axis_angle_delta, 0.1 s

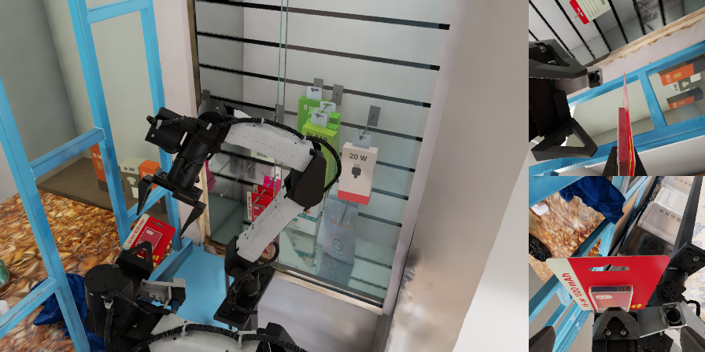R 128 -41 306, 26 51 -82, -88 -22 -42, 93. L 137 11 267, 23 -97 3, 45 8 -89, 7. Camera -343 515 847, 33 -78 -53, -92 -39 0

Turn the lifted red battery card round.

right position: 0.0 0.0 0.0; rotation: 0.44 -0.90 0.02 0.1; gripper: 9.4
left position: -0.2 0.0 0.3; rotation: -0.21 0.82 0.54 0.3; gripper: 0.0
